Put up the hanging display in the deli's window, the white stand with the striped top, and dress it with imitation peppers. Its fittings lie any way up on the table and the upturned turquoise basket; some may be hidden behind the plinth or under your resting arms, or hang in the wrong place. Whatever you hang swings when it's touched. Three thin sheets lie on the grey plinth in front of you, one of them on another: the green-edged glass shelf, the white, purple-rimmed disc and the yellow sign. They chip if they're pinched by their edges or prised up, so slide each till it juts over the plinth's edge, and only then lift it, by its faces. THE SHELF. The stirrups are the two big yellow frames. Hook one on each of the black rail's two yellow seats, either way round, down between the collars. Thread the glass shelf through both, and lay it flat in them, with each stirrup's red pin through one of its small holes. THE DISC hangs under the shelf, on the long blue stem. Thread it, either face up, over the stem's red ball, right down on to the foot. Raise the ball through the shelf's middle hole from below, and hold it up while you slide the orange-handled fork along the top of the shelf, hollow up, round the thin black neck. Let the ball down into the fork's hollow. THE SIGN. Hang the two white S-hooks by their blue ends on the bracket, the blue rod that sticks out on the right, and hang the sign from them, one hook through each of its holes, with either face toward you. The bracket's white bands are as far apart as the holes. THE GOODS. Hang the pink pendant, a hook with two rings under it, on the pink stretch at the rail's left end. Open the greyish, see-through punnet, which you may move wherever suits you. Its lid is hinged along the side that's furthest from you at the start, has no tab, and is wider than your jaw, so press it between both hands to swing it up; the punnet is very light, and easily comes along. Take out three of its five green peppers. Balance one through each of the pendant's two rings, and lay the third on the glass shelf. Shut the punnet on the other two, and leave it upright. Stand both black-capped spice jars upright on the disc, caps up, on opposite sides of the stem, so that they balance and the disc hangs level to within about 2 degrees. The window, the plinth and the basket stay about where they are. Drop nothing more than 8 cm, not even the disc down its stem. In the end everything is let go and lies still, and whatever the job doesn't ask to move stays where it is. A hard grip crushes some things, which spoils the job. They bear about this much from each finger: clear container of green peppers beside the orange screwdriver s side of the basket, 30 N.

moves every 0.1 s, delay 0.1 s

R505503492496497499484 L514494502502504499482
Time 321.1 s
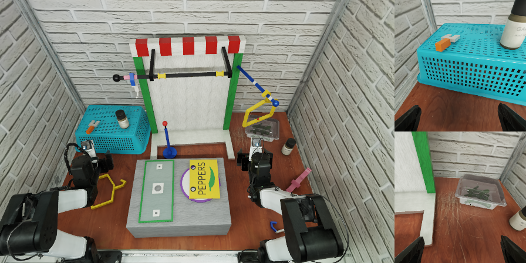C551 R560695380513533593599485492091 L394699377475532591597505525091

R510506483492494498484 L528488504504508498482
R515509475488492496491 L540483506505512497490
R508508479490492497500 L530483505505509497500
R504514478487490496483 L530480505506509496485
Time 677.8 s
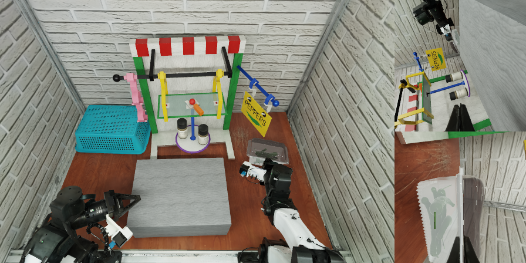C551 R573690365513535593502406535005 L456668317588524541474596500000

R500490500504501500500
R500491500503501500500
R501493500
R500496501
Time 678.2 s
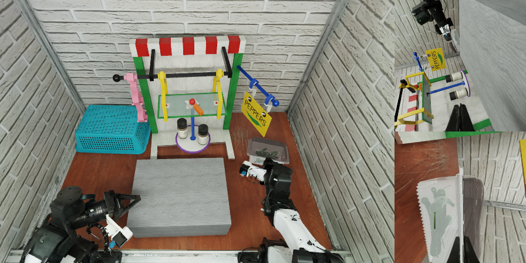C551 R573689365513533594502406533005 L456668317588524541474596500000

R500499501
hold
R495495492499500500500
R491491483498500501500
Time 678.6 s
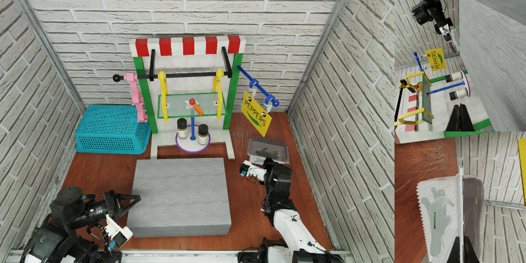C551 R573688365514533594503405532005 L456668317588524541474596500000

R486488475497500501500
R486490471496501501500
R486496467493501501500
R487498465493502500500
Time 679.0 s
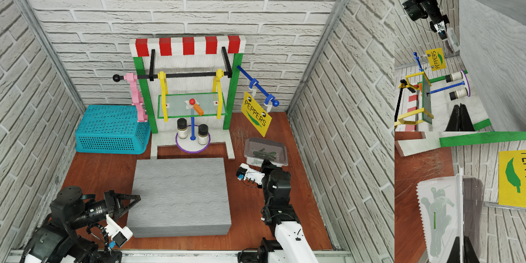C551 R566682357511530595503405530005 L456668317588524541474596500000

R488495463495502500500
R488492462497502500500
R495496470497503499500
R493488470501502499500
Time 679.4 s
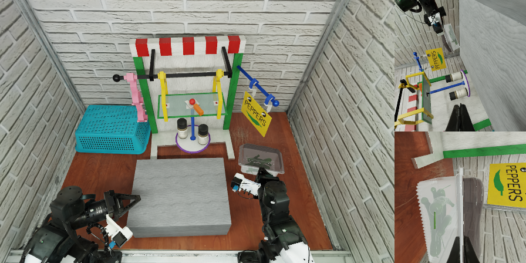C551 R560677347506528596503404528005 L456668317588524541474596500000

R490482469504501498500
R480468472510497498500
R479459480513498499500
R481464491512501499500
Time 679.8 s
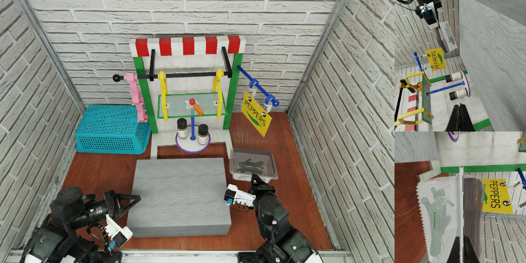C551 R550671338495522598500402522005 L456668317588524541474596500000

R479469498511502499500
R483475503509503500500
R478476503509501502500
R472476502510497503500
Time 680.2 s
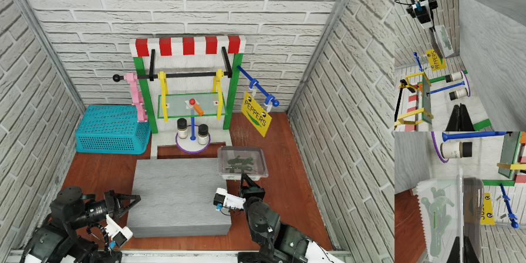C551 R540665336490515598497401514005 L456668317588524541474596500000

R475479501509497503500
R472484499508495502500
R468490497507494502500
R472494497506494501500
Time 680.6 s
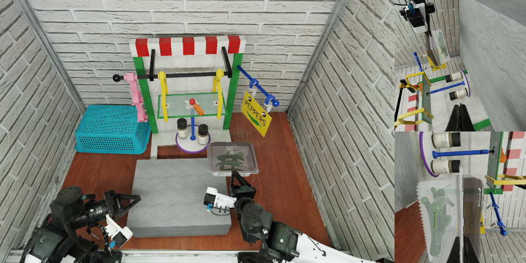C551 R530661336484507598499400507005 L456668317588524541474596500000

R470498495505493500500
R468497493506492502500
R472496493505493502500
R469500491505492501500
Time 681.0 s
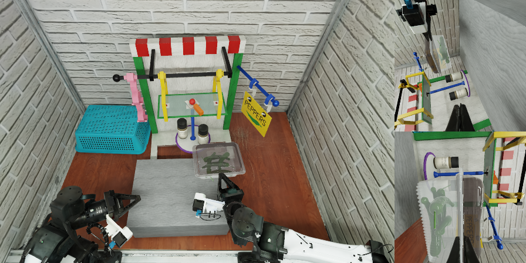C551 R519661333474504596498400504005 L456668317588524541474596500000

R468500489505491502500
R473500490504492502500
R472502489504491502500
R471504488504490502500
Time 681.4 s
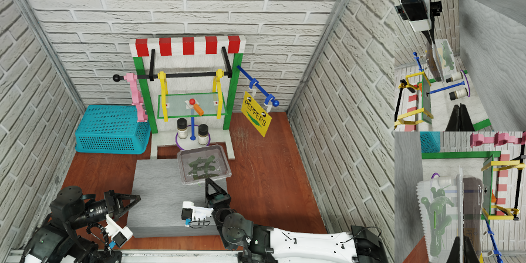C551 R509664330465502594497400501005 L456668317588524541474596500000

R470504486504489502500
R474504487503490502500
R479502489502491502500
R483501491502493502500
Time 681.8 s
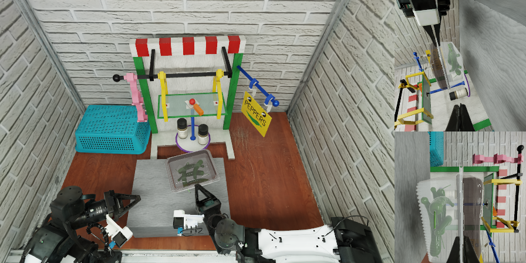C551 R500667327457500590497400499005 L456668317588524541474596500000

R485503492501493501500
R487504493501494500500
R489503494501495499500
R489504494501495499500
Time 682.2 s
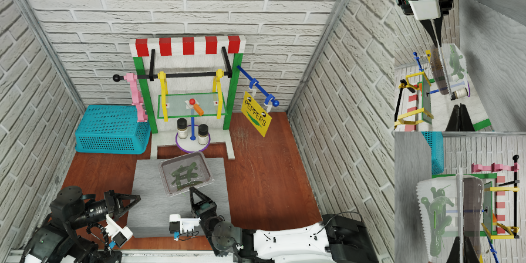C551 R496667324452499588499400499005 L456668317588524541474596500000

R489505494501495499500
R489504495501495499500
R491503496501496499500
R494502497501497500500
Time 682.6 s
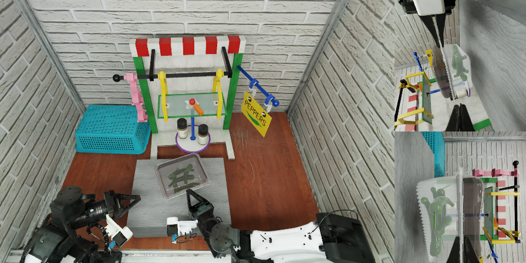C551 R494669323450500586498400499005 L456668317588524541474597500000

R496500497
R497500498
R497501498
R497501498
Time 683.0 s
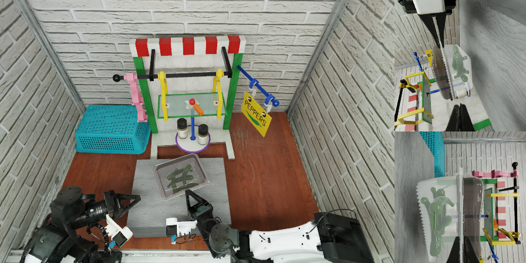C551 R493669323449499586499400499005 L456668317588524541474597500000

R498502498
R498502499
hold
hold
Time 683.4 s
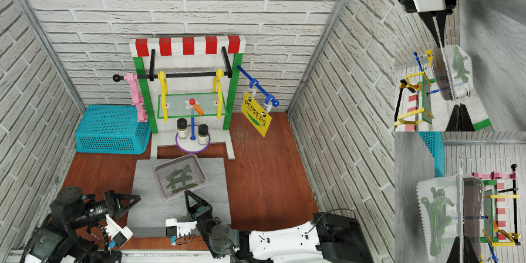C551 R492669323448499585499400498005 L456668317588524541474597500000

hold
hold
hold
R501502500498500498500
R501505501496500497500
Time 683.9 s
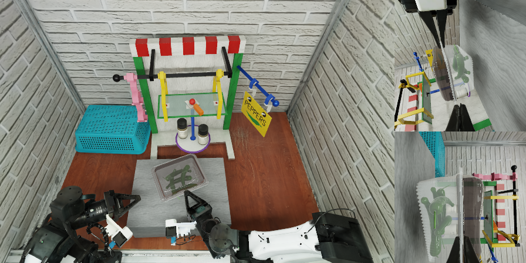C551 R492669323447499585498400498005 L456668317588524541474597500000

R501506501494500496500
R500505501492501497500
R498504500491501498500
R498503500491501498500
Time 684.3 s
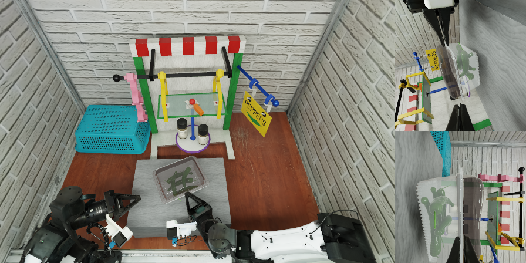C551 R492672322447505585493400502005 L456668317588524541474597500000

R500505501491501497500
R500505501491501497500
R500504501491501497500
R500504501492502498500
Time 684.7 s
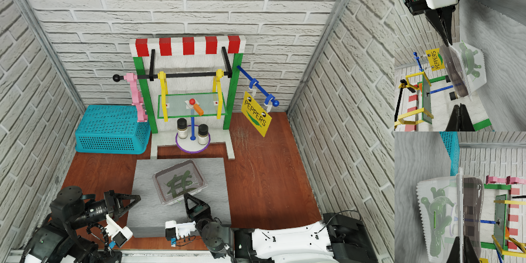C551 R492674322447514583489401509005 L456668317588524541474597500000

R501503501492502498500
R502506501493502497500
R503507501493501496509
R503509501493501495500
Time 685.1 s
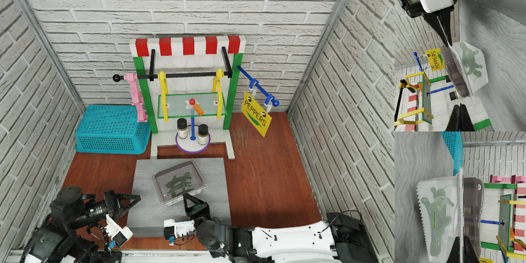C551 R491674322448519583489402515005 L456668317588524541474597500000

R503511501493500494514
R503512500493500493500
R503511500493501494496
R502505501494501496493
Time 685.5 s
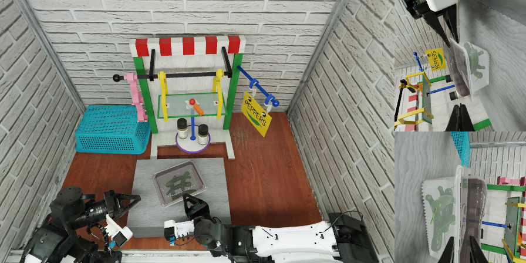C551 R491677321448525581484403520015 L456668317588524541474597500000

R501503502494502497500
R501504502494502497500
R501503502495502498500
R502501502496502499500
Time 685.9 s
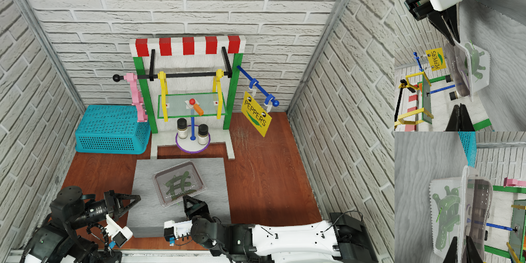C551 R491679321448531580481405524010 L456668317588524541474597500000

R502499503497502499500
R502498503498502500500
R502498503
R502498502
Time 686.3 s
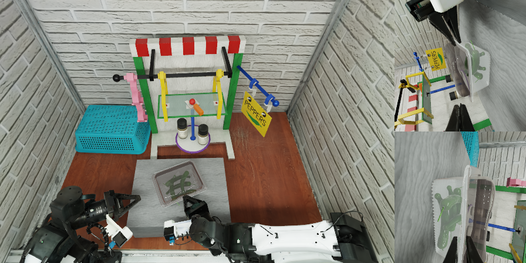C551 R491679321449533579480406526010 L456668317588524541474597500000

R501498501
hold
R501499501500501500505
R501499501500501500505
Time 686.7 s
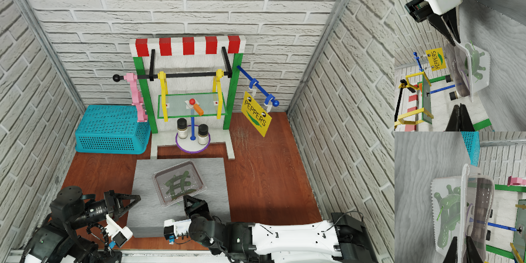C551 R492679322450534580480406527012 L456668317588524541474597500000

hold
hold
hold
hold
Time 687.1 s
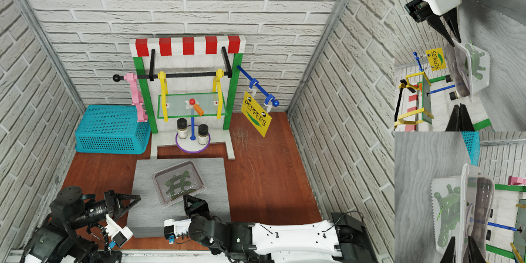C551 R492679322450534580480406528015 L456668317588524541474597500000

R500499500501500500509
R500500500501500500509
R500500500501500500505
hold
hold
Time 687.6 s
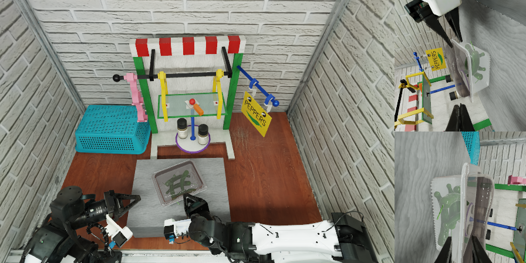C551 R492679322450534580480406528023 L456668317588524541474597500000

hold
R502499495
R505498491
R507497489
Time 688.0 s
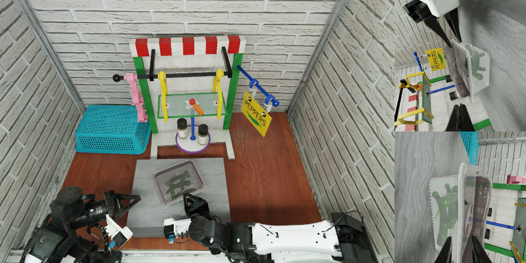C551 R492678322450533580481406527023 L456668317588524541474597500000

R509497489
R509499492
R509499493
R508499493
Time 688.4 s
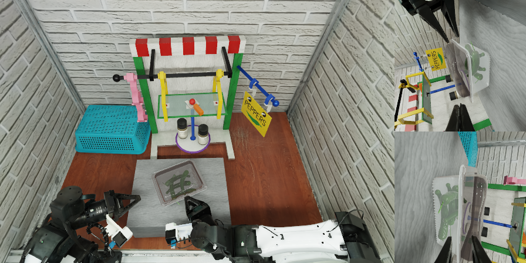C551 R493677318449532580481405526023 L456668317588524541474597500000

R508497492
R507497493
R505497496
R504498498
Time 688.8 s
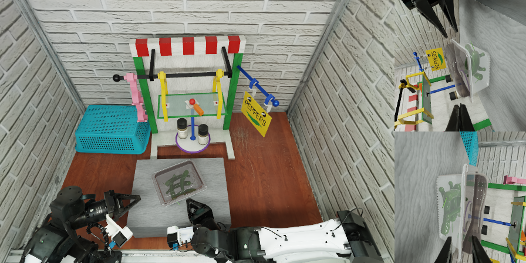C551 R495676316450533580480406526023 L456668317588524541474597500000

R503498499
R502498499
R501497499
R501497499
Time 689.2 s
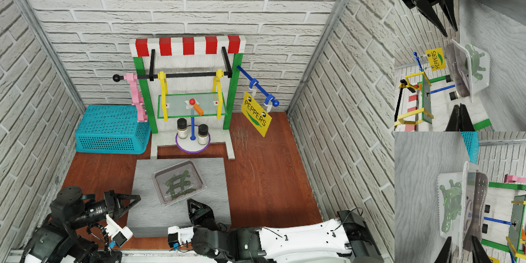C551 R495677316450533580480406526023 L456668317588524541474597500000

hold
hold
hold
hold
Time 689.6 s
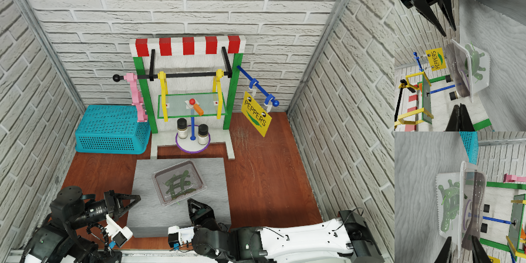C551 R496676316450533580480406527023 L456668317588524541474597500000

hold
hold
R512496506501493500486 L509505506
R525492512502487500486 L518511512
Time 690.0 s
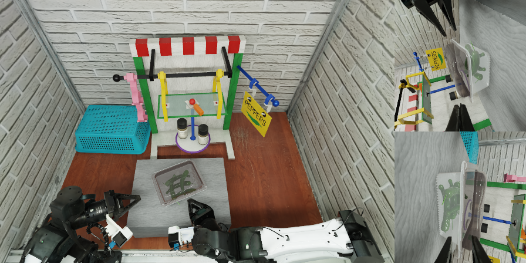C551 R496676316450533580481406527020 L457668317588524541474597500000

R525494512502486499492 L518512514
R522500509504481496490 L516510518500496500500
R515508506505475491490 L516503520502495498500
R516516507506473489500 L512499516503496498500
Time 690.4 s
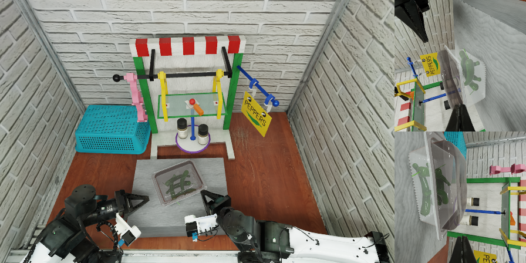C551 R507668323443526578488404523001 L463674319589527537472596498000

R512512503507471491500 L507497511502496498500
R500512498507468493500 L501494508503496498500
R493517498506466492500 L500493505502497498500
R486517504507464495500 L499496504
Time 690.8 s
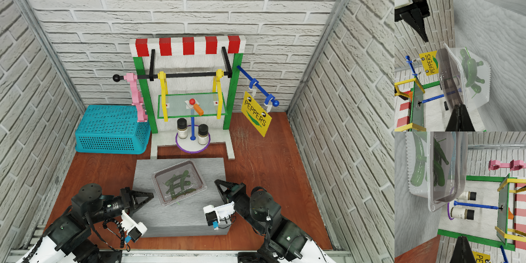C551 R517668331436524573481403515000 L465674322588526539472596499000

R480512509508463498500 L500497502
R478509505508467500500 L500498502
R477503501509470502500
R479496498511475503500
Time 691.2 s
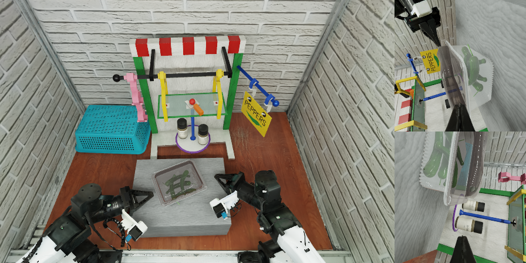C551 R516674339423528558473404512000 L465674322588525541473596499000

R483495501511479503500
R488495503509484503500
R489495503508487502500
R490493502508489502500
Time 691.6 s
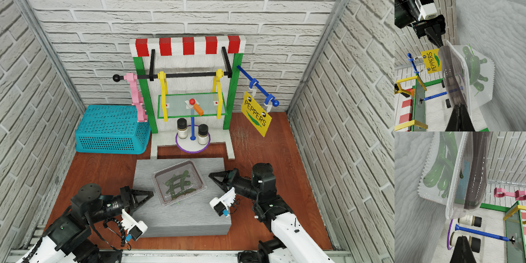C551 R512676341415525545474404504000 L465673322588524541474596499000

R491491501508490503500
R491495502507491502500
R492498503506492502500
R493498502505492501500
